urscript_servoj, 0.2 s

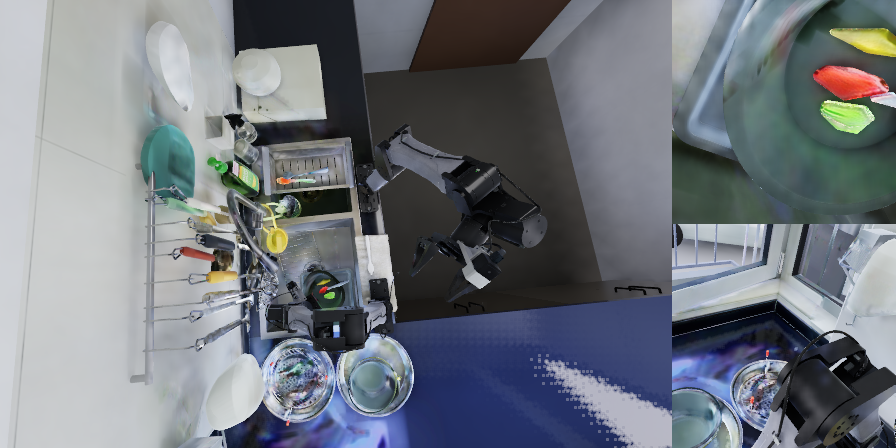R joints 123 96 135 -71 72 20, -36 123 517, 66 73 -19, 75 -62 22, 92. L joints -4 114 55 -37 1 56, 271 213 -46, -13 0 -99, -86 -50 11, 48. Camera 154 74 1065, -1 -16 -99, -100 9 0
servoj([2.1442, 1.6834, 2.3490, -1.2468, 1.2604, 0.3443]) # right
rq_move(1) # right
servoj([-0.0757, 1.9944, 0.9541, -0.6477, 0.0250, 0.9706]) # left
rq_move(121) # left

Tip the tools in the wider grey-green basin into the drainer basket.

servoj([-0.0742, 2.0884, 0.9693, -0.5662, 0.0182, 0.9698]) # left
rq_move(106) # left
